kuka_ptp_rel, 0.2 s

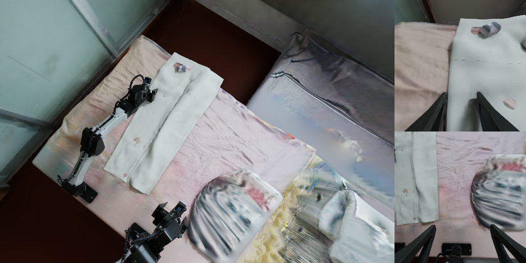R joints -13 78 99 -84 -7 -10, 281 -274 310, 47 1 -88, -1 -100 -2, 94. L joints 1 161 136 -12 -5 -4, 712 262 22, 80 10 -59, 13 -99 0, 53. Camera 491 -248 1194, 13 11 -99, 58 -81 -1

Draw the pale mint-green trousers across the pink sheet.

L: PTP_REL {A1 0.13, A2 -0.52, A3 -1.20, A4 0.60, A5 -0.20, A6 -0.02}
L: GRIP(61.8)
